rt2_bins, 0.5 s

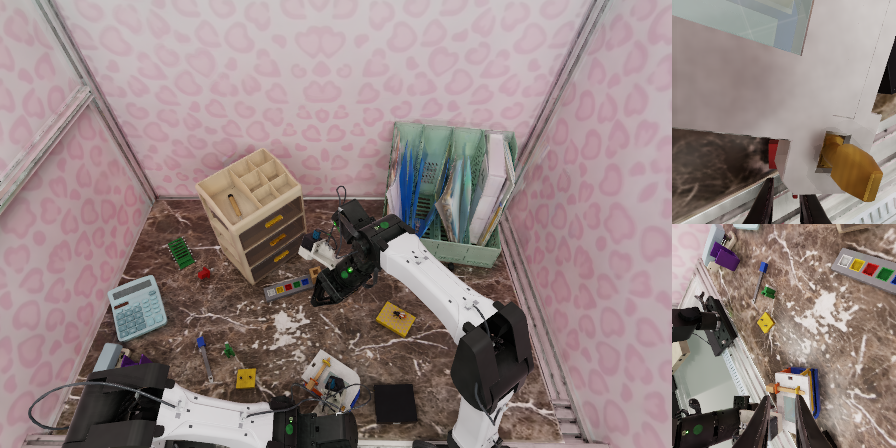R 266 -10 214, -15 61 -78, 67 -52 -53, 22. L 38 -40 24, 13 -34 -93, -34 -90 28, 21. Camera -103 -57 912, 63 2 -77, 1 -100 -1

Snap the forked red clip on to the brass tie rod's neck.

0 128 128 128 128 128 128 197 128 128 128 128 128 128 199
